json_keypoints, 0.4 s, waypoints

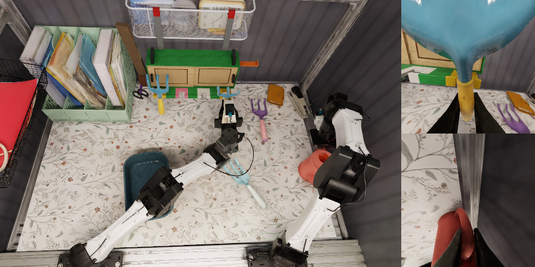R 370 -534 92, -12 -28 -95, -6 -96 29, 19. L 532 -161 158, 99 1 13, 0 -99 11, 23. Camera 12 -1 908, 46 -7 -89, -4 -100 5
{"right": {"points": [384.1, -500.8, 206.4, 371.3, -515.6, 86.4, 369.1, -552.8, 97.5]}, "left": {"points": [412.9, -163.0, 143.2, 531.9, -183.0, 160.6, 532.0, -140.0, 155.9]}}

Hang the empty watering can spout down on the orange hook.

{"right": {"points": [384.2, -500.9, 206.3, 370.8, -524.6, 89.0, 369.7, -543.8, 94.7]}, "left": {"points": [416.8, -150.4, 118.5, 535.9, -166.8, 125.1, 536.9, -146.8, 125.1]}}
